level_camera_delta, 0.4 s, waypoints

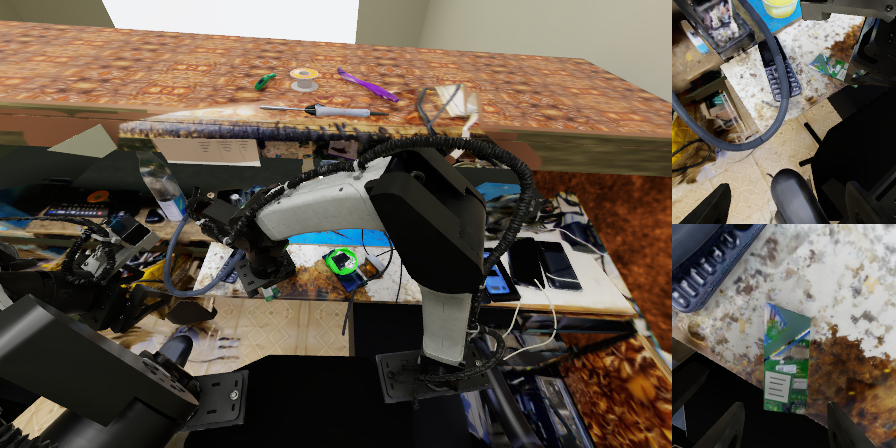R -123 516 272, -10 99 11, 83 3 56, 55. L -295 409 203, 33 80 51, 84 0 -54, 75. Camera 553, 4 75 66, 100 -5 0

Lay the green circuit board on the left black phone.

R492500512509502502499 L500500500500500500501
